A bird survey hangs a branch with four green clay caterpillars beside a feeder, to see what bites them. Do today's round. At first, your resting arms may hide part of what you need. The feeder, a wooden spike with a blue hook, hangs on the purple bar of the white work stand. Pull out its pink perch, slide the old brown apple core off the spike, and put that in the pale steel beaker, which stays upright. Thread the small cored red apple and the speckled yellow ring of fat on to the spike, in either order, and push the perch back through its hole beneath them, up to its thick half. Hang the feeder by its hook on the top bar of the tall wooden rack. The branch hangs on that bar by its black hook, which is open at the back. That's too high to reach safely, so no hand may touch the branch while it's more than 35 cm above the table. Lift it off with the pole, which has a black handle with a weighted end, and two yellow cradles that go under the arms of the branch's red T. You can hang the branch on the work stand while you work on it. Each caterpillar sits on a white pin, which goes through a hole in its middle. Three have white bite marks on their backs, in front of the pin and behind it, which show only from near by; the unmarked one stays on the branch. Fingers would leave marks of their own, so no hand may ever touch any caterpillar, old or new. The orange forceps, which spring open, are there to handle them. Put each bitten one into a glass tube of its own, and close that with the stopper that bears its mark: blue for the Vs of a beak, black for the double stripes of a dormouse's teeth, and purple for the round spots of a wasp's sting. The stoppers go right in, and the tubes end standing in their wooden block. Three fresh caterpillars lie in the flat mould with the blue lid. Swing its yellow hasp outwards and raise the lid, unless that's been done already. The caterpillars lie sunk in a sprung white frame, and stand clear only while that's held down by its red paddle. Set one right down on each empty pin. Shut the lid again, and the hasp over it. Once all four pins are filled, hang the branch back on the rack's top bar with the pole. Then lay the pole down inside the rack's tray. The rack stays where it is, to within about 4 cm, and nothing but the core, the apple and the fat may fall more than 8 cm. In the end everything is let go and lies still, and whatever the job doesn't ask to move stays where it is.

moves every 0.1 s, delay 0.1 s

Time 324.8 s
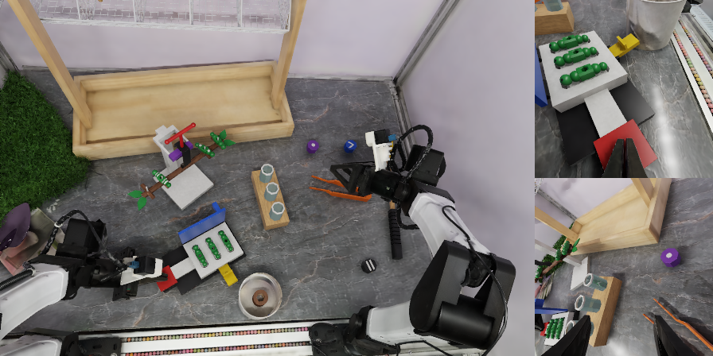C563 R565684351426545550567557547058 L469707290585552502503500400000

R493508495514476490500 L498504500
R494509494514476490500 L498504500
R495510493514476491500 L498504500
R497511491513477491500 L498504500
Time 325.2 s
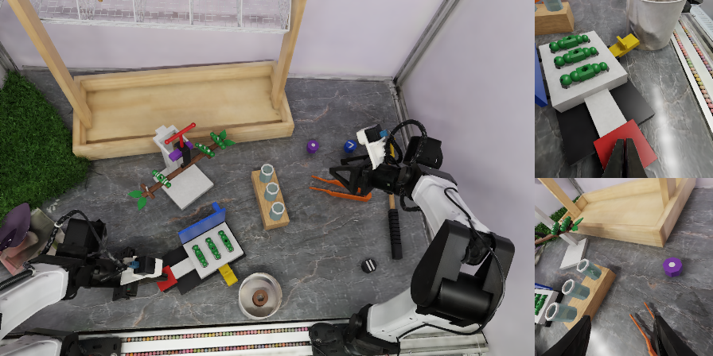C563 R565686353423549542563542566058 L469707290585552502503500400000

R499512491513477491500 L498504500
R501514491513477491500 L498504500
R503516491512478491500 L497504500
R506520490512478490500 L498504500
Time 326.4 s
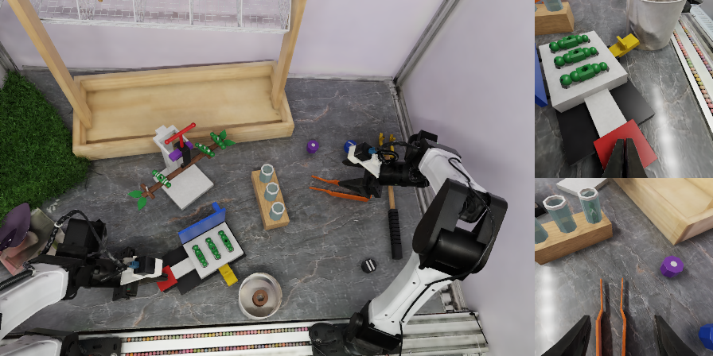C563 R573698354423560524527497596058 L469707290585552502503500400000

R496516492495499503500 L498504500
R496518492495499503500 L498504500
R496518492496499503500 L498504500
R496516491496499503500 L498504500
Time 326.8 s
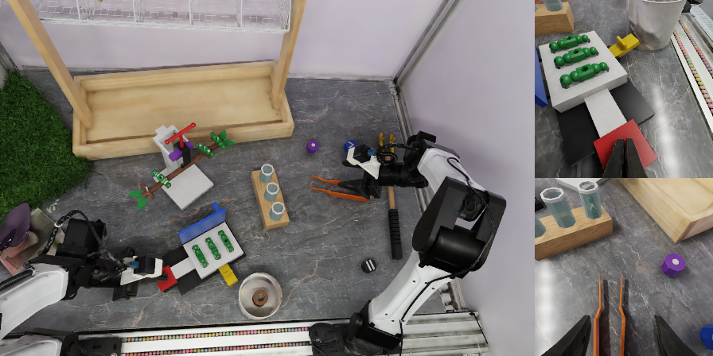C563 R573700354423560523526496596058 L469707290585552502503500400000

R495513491495499503500 L497504500
R496511491495499504500 L497504500
R495510491495500504500 L498504500
R495509491495500504500 L498504500
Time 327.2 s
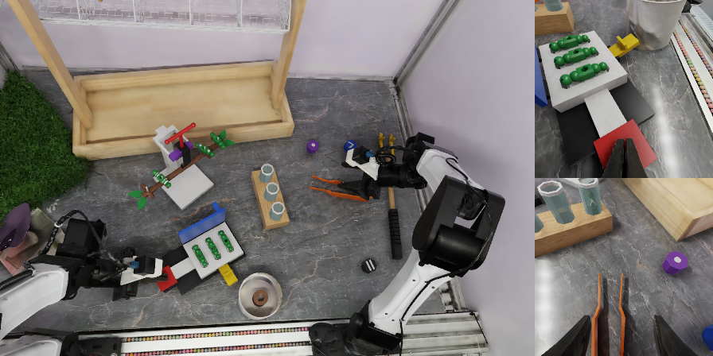C563 R573701354424560523525495597058 L469707290585552502503500400000

R495508491495500504500 L498504500
R496507492495500504500 L498504500
R496504494496500503500 L498504500
R497501495497500503500 L498504500
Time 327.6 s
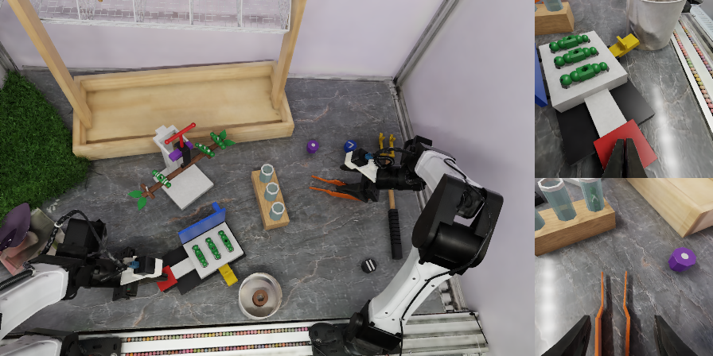C563 R573704353423560521525499597058 L469707290585552502503500400000

R497498497 L497504500
R498498499 L497504500
R498498500 L498504500
L498504500
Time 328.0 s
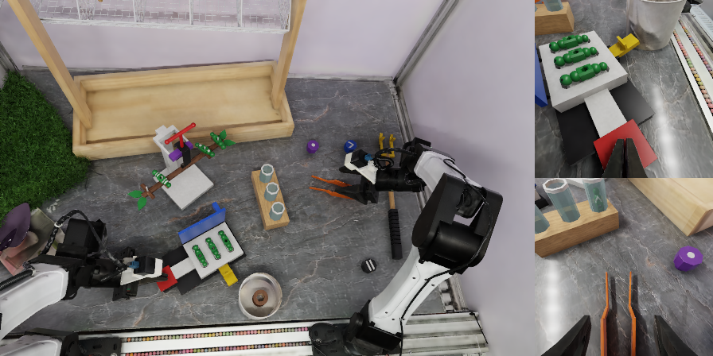C563 R572704352422559520525501597058 L469707290585552502503500400000

L498504500
L498504500
L498504500
R497504498500497499500 L498504500
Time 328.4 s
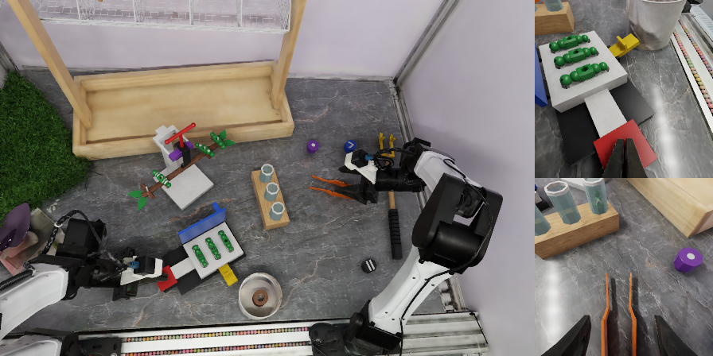C563 R572703352421559520525501597058 L469707290585552502503500400000

R494509496500495499500 L498504500
R494508496500495499500 L498504500
R497505498501497499500 L497504500
R497501499 L497504500
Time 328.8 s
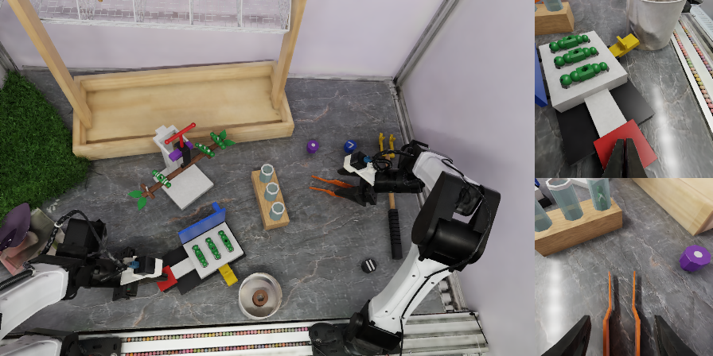C563 R572705351421558518524502597058 L469707290585552502503500400000

R498500500 L498504500
R498507501 L498504500
R498512502502498499500 L498504500
R499514502 L498504500
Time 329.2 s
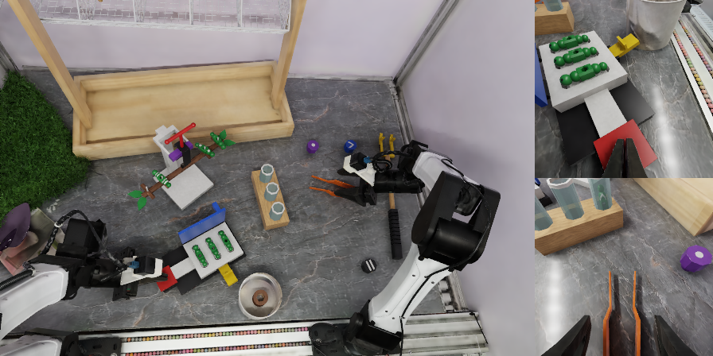C563 R572706351421558518523501597058 L469707290585552502503500400000

R499515502 L498504500
R499512502502499498500 L498504500
R499511502502499498500 L497504500
R499509502 L497504500
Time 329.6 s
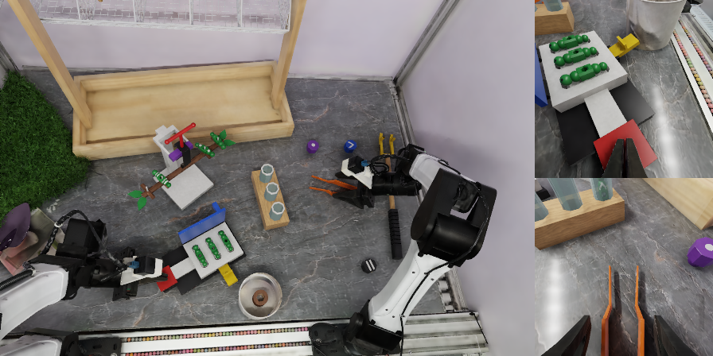C563 R572710350420558517522502597058 L469707290585552502503500400000

R499510502 L498504500
R498511501 L498504500
R498511501 L498504500
R498508502 L498504500
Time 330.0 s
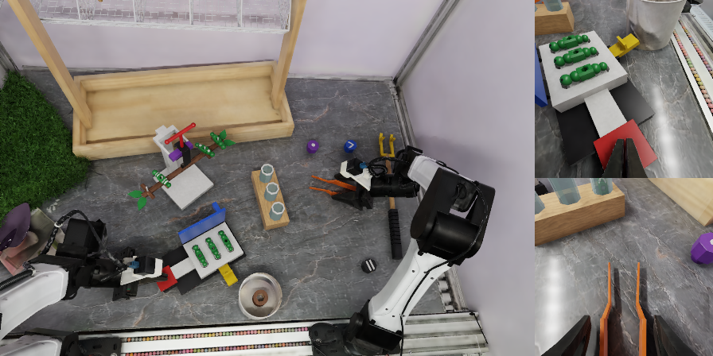C563 R571712350421558517522502597058 L469707290585552502503500400000

R499505503 L498504500
R499503503 L498504500
R499503502 L497504500
R499503502 L497504500
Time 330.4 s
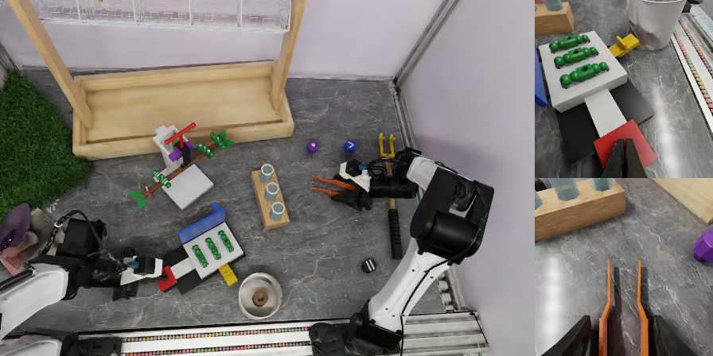C563 R571713350421558517522501598058 L469707290585552502503500400000

R498503502 L498504500
R499503501500500499476 L498504500
R499502500499500499476 L498504500
R500502500499500500487 L498504500
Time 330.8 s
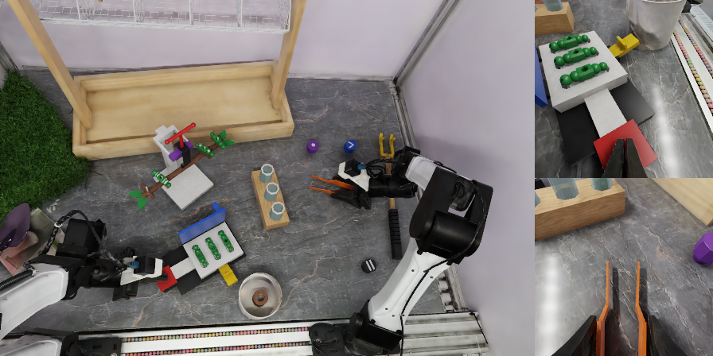C563 R571713351421558518521500598041 L469707290585552502503500400000

L498504500
L498504500
L497504500
L497504500
L498504500
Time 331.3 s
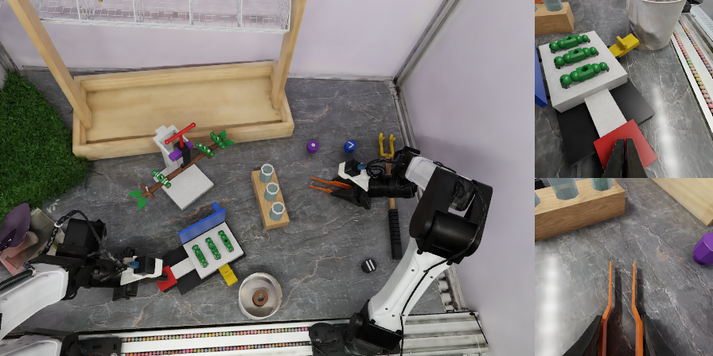C563 R571713351421558518521500598035 L469707290585552502503500400000

L498504500
L498504500
L498504500
L498504500
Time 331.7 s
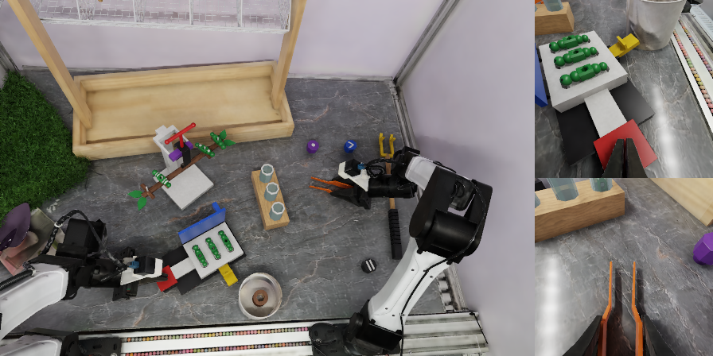C563 R571713351420558517522500598035 L469707290585552502503500400000

L498504500
L497504500
L497504500
L498504500
L498504500
L498504500
L498504500
R501501499500500499490 L498504500
R501501499500500499490 L498504500
R501501499500500499494 L497504501
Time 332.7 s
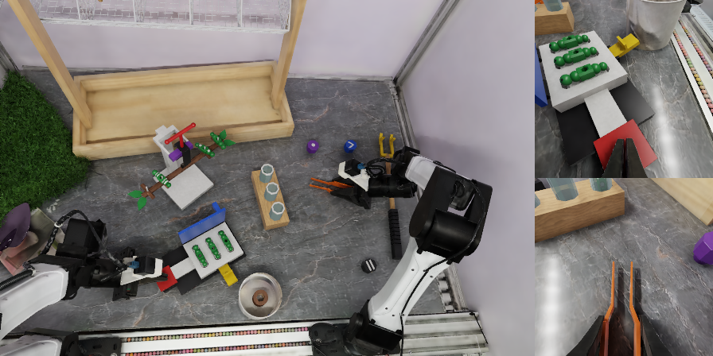C563 R571713351420558517522501598027 L469707290585552502503500400000

L498504500
L498504500
L498504500
L497504500
L498504500
L498504500
L498504500
L497504500
L498504500
L498504500
L498504500
L498504500
L498504500
L498504500
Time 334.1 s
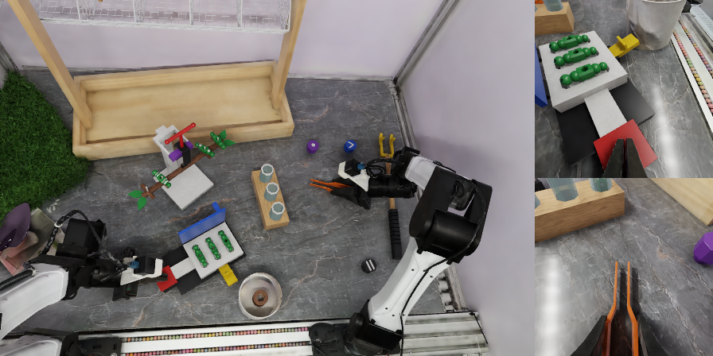C563 R571713351420558517522501598027 L469707290585552502503500400000

L497504500
L497504500
R501500500500500499507 L498504500
R501500500500500499507 L498504500
L498504500
L498504500
L498504500
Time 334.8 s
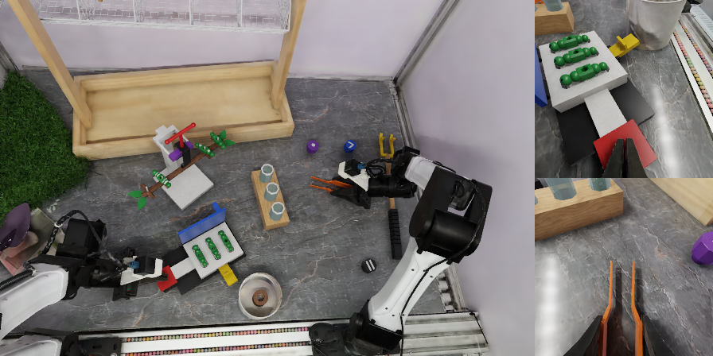C563 R571713351420558518522500598034 L469707290585552502503500400000

L498504500
R500491498 L497504500
R500482498 L497504500
R497471496 L498504500
R494460496499502501500 L498504500
R484445491499506501500 L498504500
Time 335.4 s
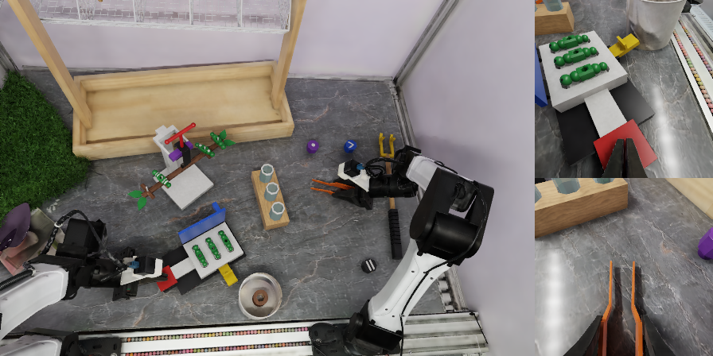C563 R572712349424563515521502598035 L469707290585552502503500400000

R474435485499509501500 L498504500
R466431479498511501500 L498504500
R464431479498513501500 L498504501
R464437477497515500500 L497504500
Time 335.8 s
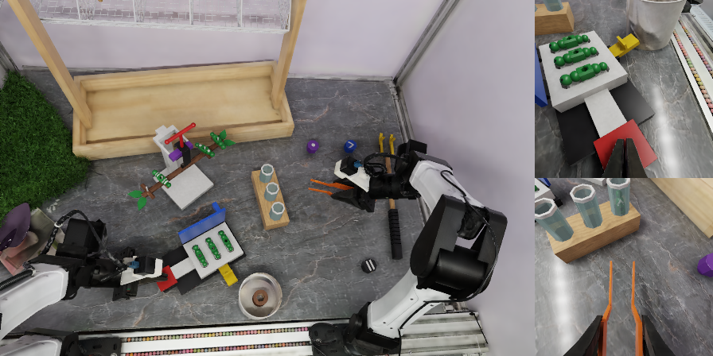C563 R566697342429568518527503596035 L469707290585552502503500400000

R462442475497517500500 L497504500
R463451476496517500500 L498504500
R466459479496516501500 L498504500
R470465482496516501500 L498504500
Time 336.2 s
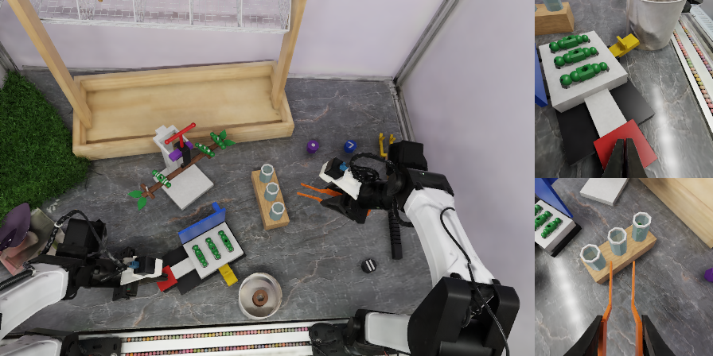C563 R555682330438574524540503592035 L469707290585552502503500400000

R470471481496516501500 L498504500
R468473479497516500500 L498504500
R473476484498513501500 L498504500
R473479484498514501500 L497504500
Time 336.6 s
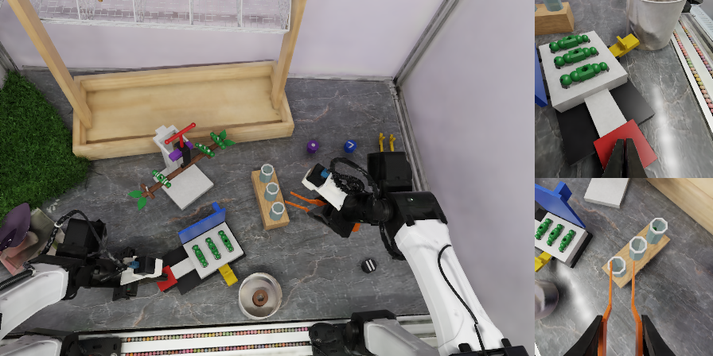C563 R545676320447580528552504586035 L469707290585552502503500400000

R471483482497515501500 L497504500
R474484484498512502500 L498504500
R474485483499514502500 L498504500
R473488482498516501500 L498504500
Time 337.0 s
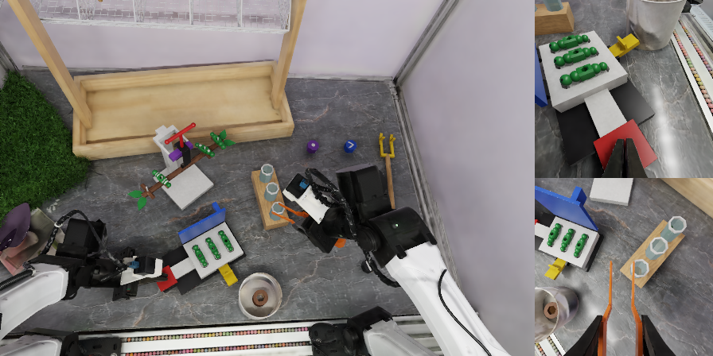C563 R539675313456584530561503579035 L469707290585552502503500400000

R475489485499512502500 L498504500
R474491484498513503500 L498504500
R474494484498516502500 L498504500
R475493485499512503500 L497504500
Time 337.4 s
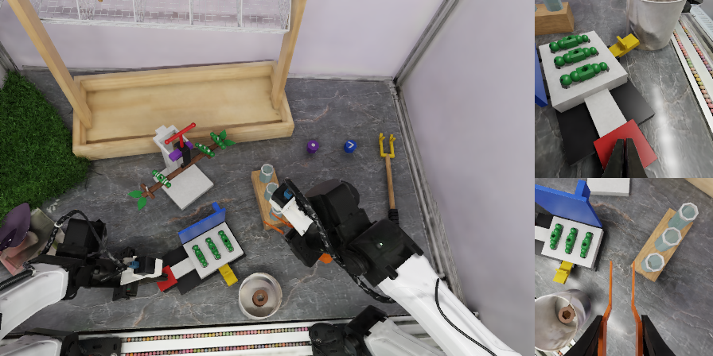C563 R533676307464588532568501574035 L469707290585552502503500400000

R473499484498513504500 L498504500
R474504486498515503500 L498504500
R467510479497514502500 L498504500
R466515479496514502500 L497504500
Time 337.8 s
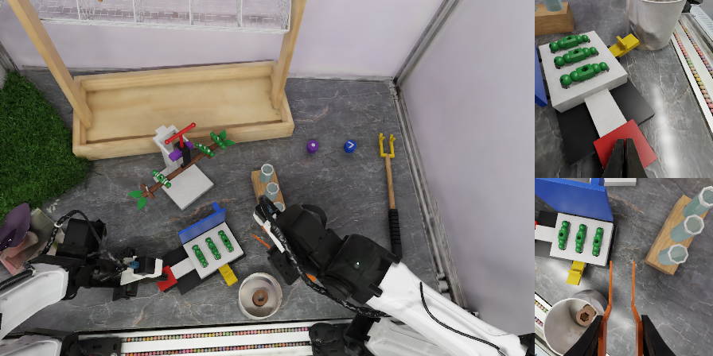C563 R525680297472590532574498567035 L469707290585552502503500400000

R469516483496515503500 L497504500
R471514487497515505500 L498504500
R475506493498511507500 L498504500
R473502500499509509500 L498504500
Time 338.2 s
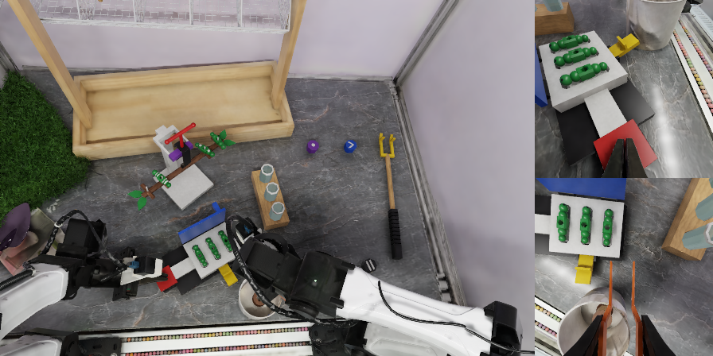C563 R521687292482593532580495560035 L469707290585552502503500400000

R472499505500506510500 L498504500
R470500506500504510500 L498504500
R470498505500502511500 L498504500
R473495504500501511500 L497504500
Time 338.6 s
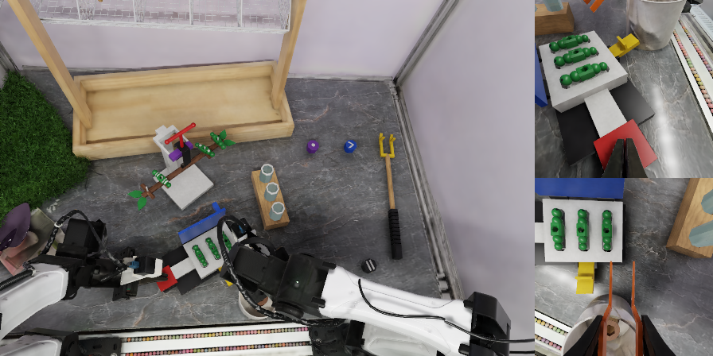C563 R517691293484593534584495553035 L469707290585552502503500400000

R476494504500500509500 L497504500
R479496505499499508500 L498504500
R481497506498499507500 L498504500
R481497507498499507500 L498504500
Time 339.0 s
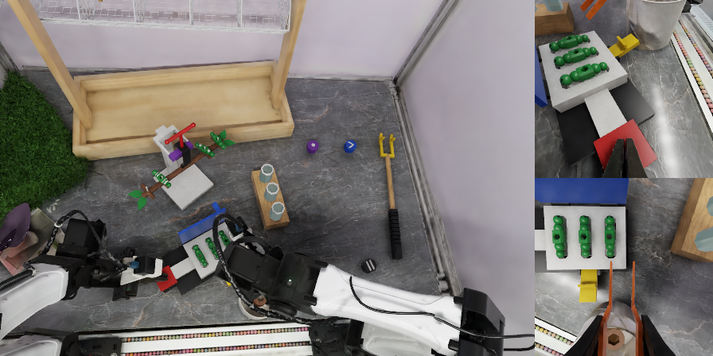C563 R516692293484593534585495553035 L469707290585552502503500400000

R481497507498498507500 L498504500
R481495505498498507500 L498504500
R481492503499497508500 L498504500
R481490501499497509500 L497504500
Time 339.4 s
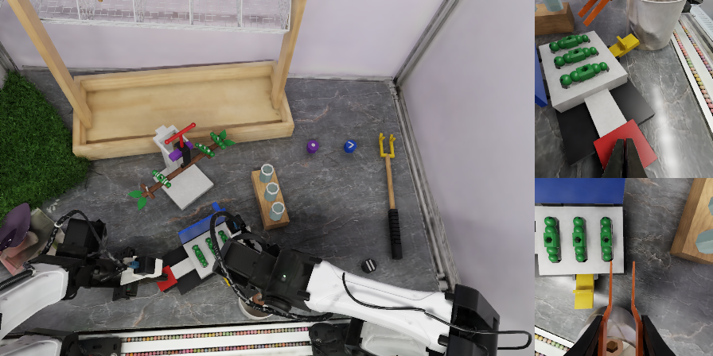C563 R516694295486593534585494552035 L469707290585552502503500400000

R481490501499497509500 L497504500
R481490501499497509500 L498504500
R482490501498498508500 L498504500
R484491501499498508500 L498504500
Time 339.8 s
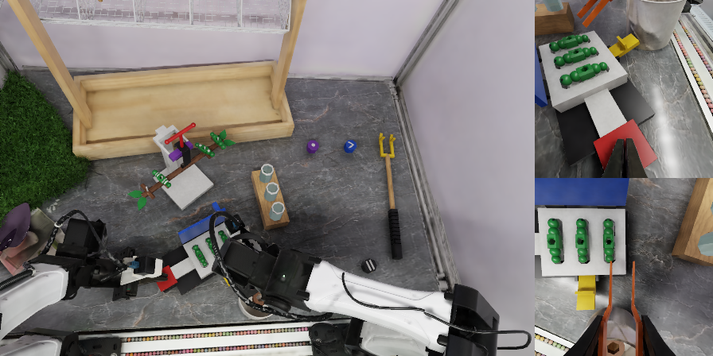C563 R515694295484593534585495553035 L469707290585552502503500400000

R487492501499499506500 L498504500
R492495501499499504500 L498504500
R496496500 L498504500
R498498500 L497504501
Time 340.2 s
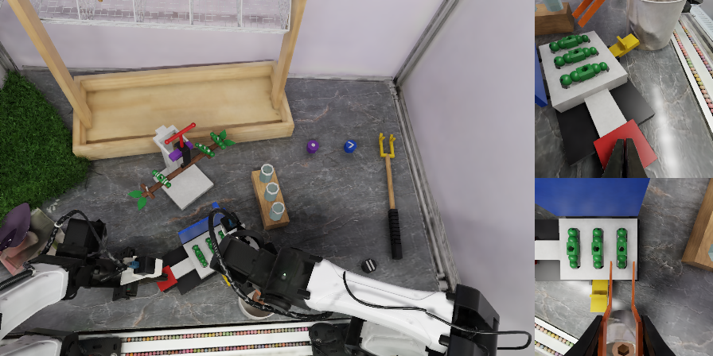C563 R511691295478592532584501554035 L469707290585552502503500400000

L497504500
L498504500
L498504500
R498502504 L498504500
R495505509501500500500 L498504500
R495508511 L498504500
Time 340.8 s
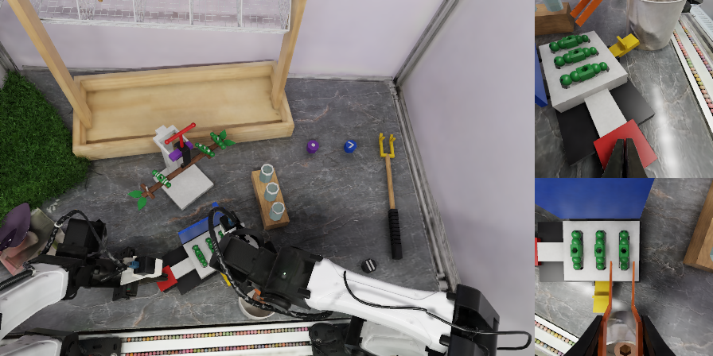C563 R510691295478592532584502554035 L469707290585552502503500400000

R496510511 L498504500
R497507507 L497504500
R498505504 L498504500
R500505501 L498504500
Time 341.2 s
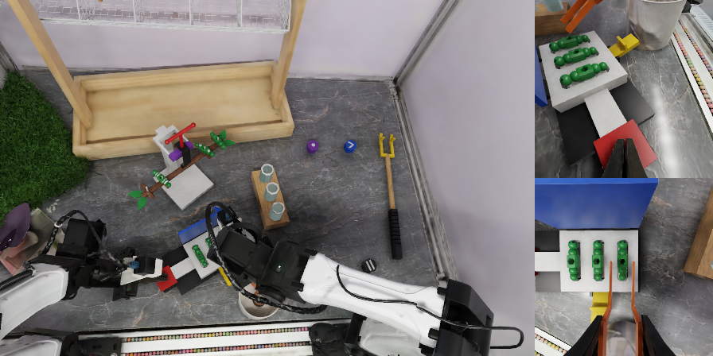C563 R509693298477592533584502554035 L469707290585552502503500400000

R501505500 L498504500
R502505500 L497504500
R501507501 L497504500
R501510501 L498504500
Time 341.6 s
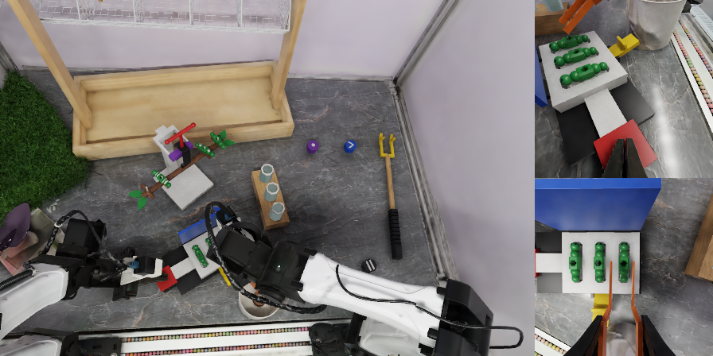C563 R508693299476591533584502554035 L469707290585552502503500400000

R501512500 L498504500
R502513499 L498504500
R504514498 L498504500
R504514498 L498504500
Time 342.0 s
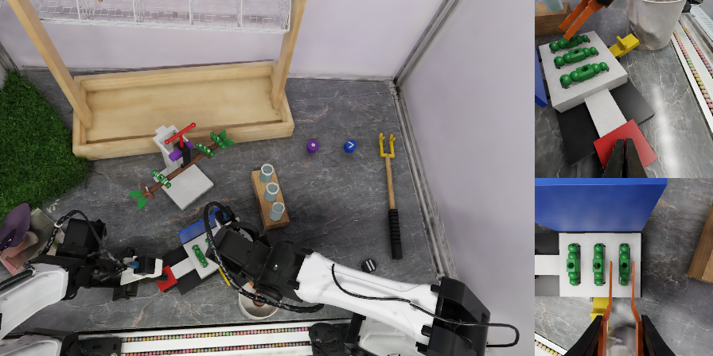C563 R508695299477591533584502554035 L469707290585552502503500400000

R504511498 L498504500
R503508499 L498504500
R503506499 L498504500
R503505498 L497504500
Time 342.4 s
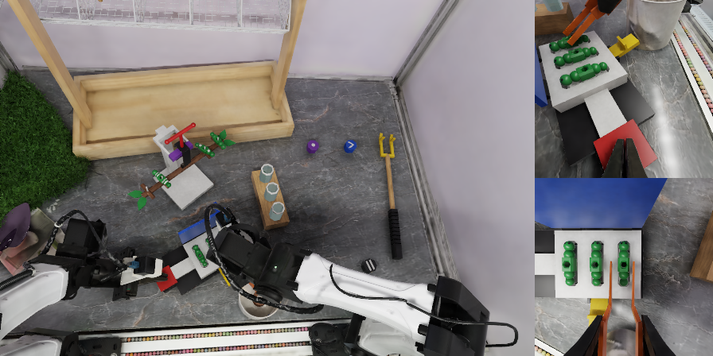C563 R508697299476591533584502554035 L469707290585552502503500400000

R504506498 L497504500
R504506498 L498504500
R504505498498500498491 L498504500
R502503499499500499491 L498504500
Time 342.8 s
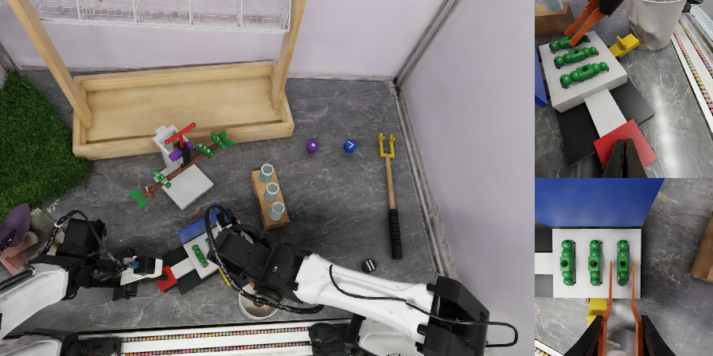C563 R508697299477592533584502554033 L469707290585552502503500400000

R502502499499500499494 L498504500
L498504500
L498504500
L497504501
L497504501
L498504500
L498504500
L498504500
L498504500
L498504500
L498504500
L498504500
L498504500
L497504500
L497504500
L498504500
L498504500
R503497498 L498504500
R504493497499500498500 L498504501
R506489493 L498504500
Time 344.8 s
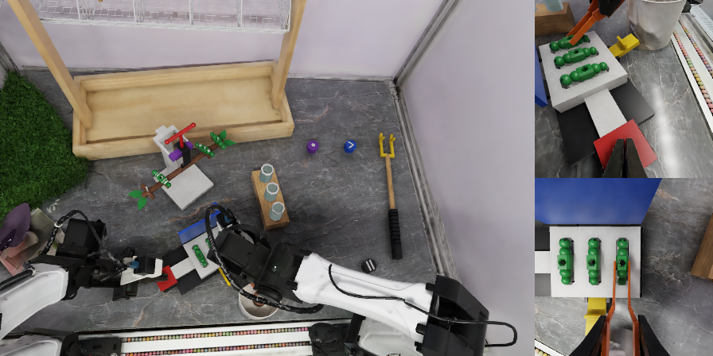C563 R509698299478592532584502554028 L469707290585552502503500400000

R506484491 L498504500
R506482489501501500500 L497504500
R507482488 L497504500
R503482490502502503500 L498504500
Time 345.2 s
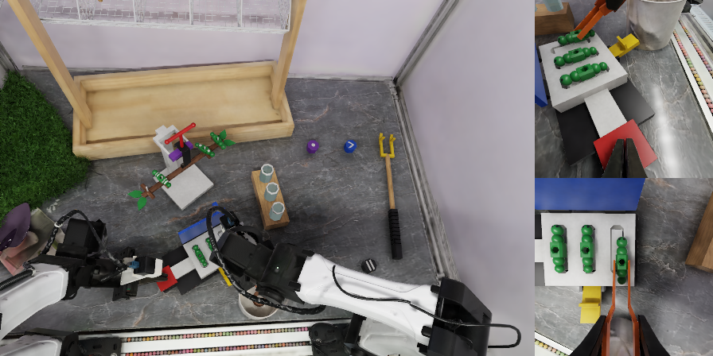C563 R512697296482594529584499554029 L469707290585552502503500400000

R499482494503502504500 L498504500
R497480495505502506500 L498504500
R496479494505501507500 L498504500
R495480496505501507500 L498504500
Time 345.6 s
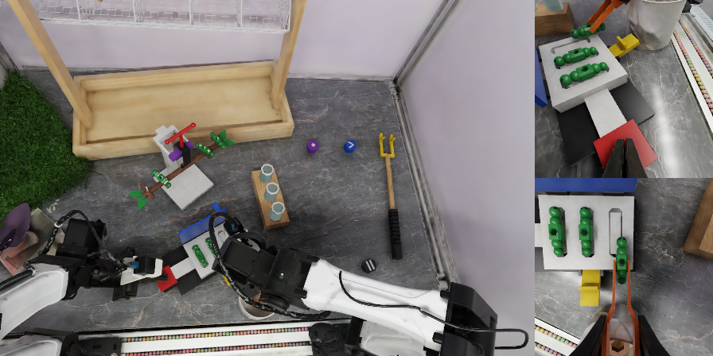C563 R514695292483594528584499555029 L469707290585552502503500400000

R495483500505501506500 L498504500
R495487503505502505500 L497504500
R494488504505502505500 L497504500
R494488504505501505500 L498504500
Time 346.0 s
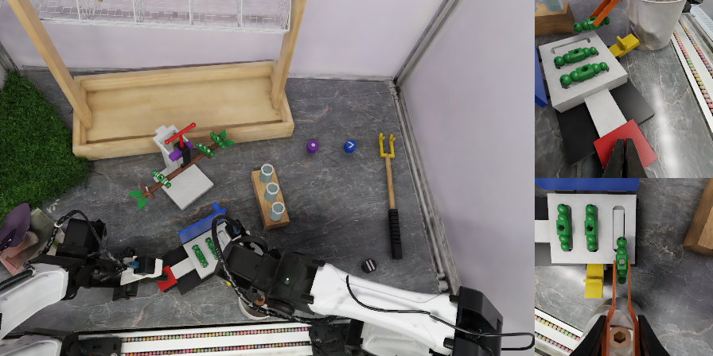C563 R515694291482594528584499554029 L469707290585552502503500400000

R493488504505501505500 L498504500
R493489504504501505500 L498504500
R494491504503501505500 L498504500
R494494503502501504500 L498504500
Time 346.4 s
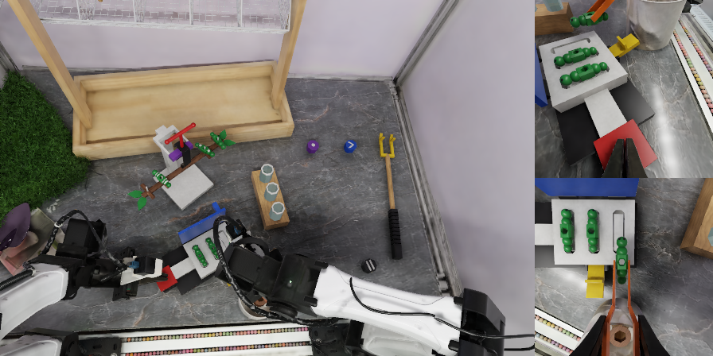C563 R515692291481593531584500554029 L469707290585552502503500400000

R495496502502500503500 L498504500
R496498501 L497504500
R497498501 L498504500
L498504500
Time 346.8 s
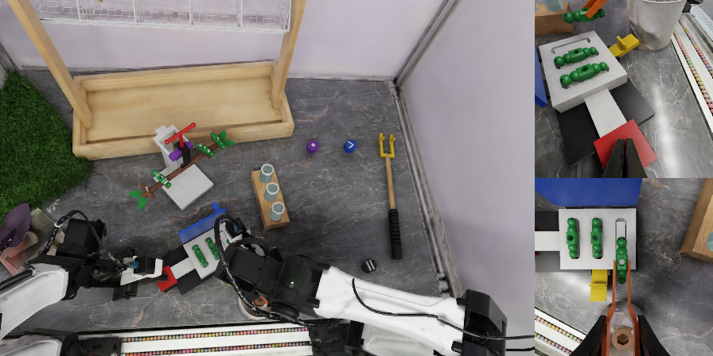C563 R513691292478592532585501553029 L469707290585552502503500400000

L498504500
L497504500
R499491499499499500500 L497504500
R499483498499497500500 L498504500
R499466498499495499500 L498504500
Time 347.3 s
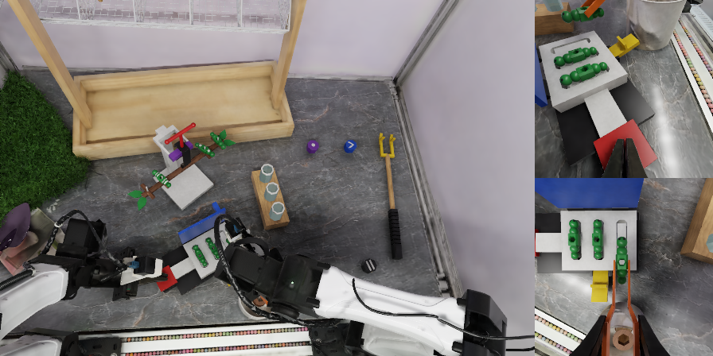C563 R512689292477592533584502553029 L469707290585552502503500400000

R502454497498494498500 L498504500
R496449500497491497500 L498504500
R490451503495490495500 L498504500
R483468508494489493500 L498504500
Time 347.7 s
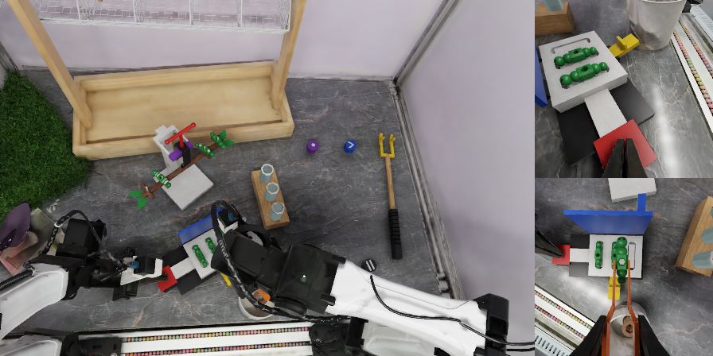C563 R508672294471589534582505558029 L469707290585552502503500400000

R479487512494490490500 L497504500
R481500511493490490500 L497504500
R478504513494491492500 L498504500
R474505516495492494500 L498504500
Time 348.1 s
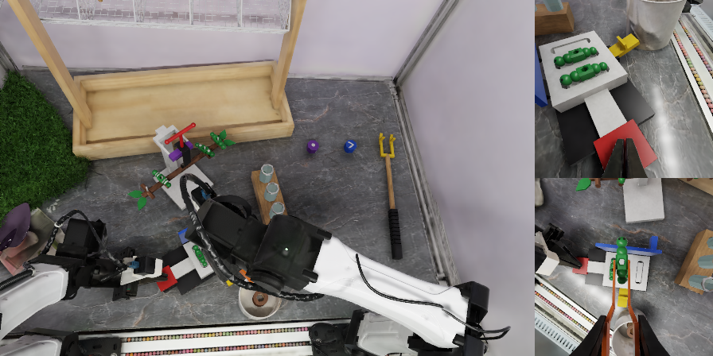C563 R498662299471591530577503564029 L469707290585552502503500400000

R472507517495493495500 L498504500
R470510519495493495500 L498504501
R472511518495494496500 L498504500
R475511517496494496500 L498504500
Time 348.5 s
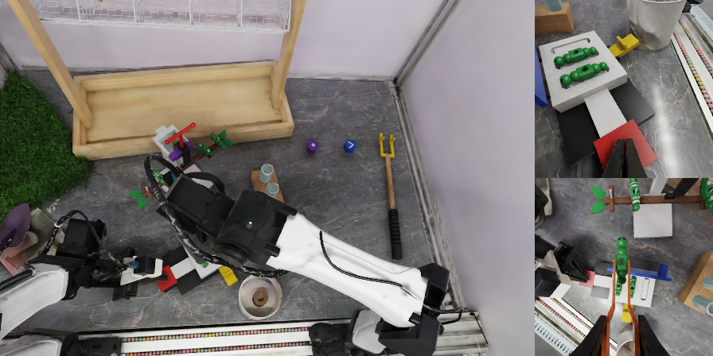C563 R486662306471591528573503568029 L469707290585552502503500400000

R486511509496495496500 L497504500
R490512508496496496500 L497504500
R492513507496497496500 L498504500
R490513510496497497500 L498504500
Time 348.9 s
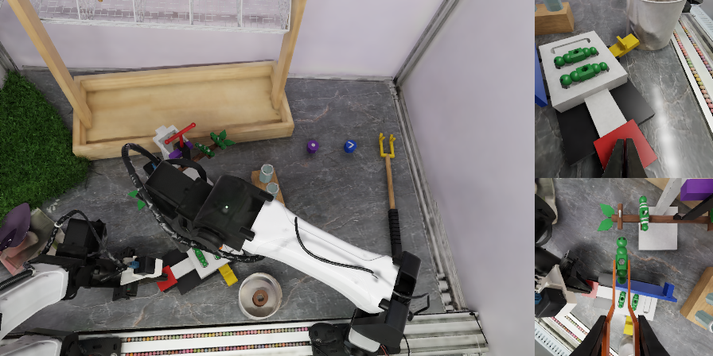C563 R481662309470591527572503570029 L469707290585552502503500400000

R491515509496498497500 L498504500
R494516507495498496500 L498504500
R495515506496498496500 L498504500
R495514506496498497500 L498504500
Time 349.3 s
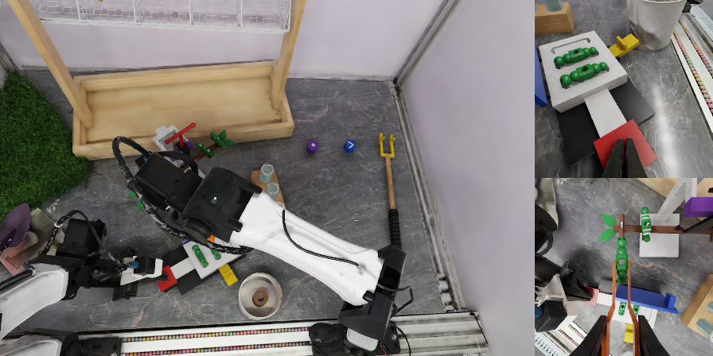C563 R478663312470591527571503570029 L469707290585552502503500400000

R496515506496498497500 L497504500
R496515507496499497500 L497504501
R497514506496499497500 L498504500
R498513503496498497500 L498504500
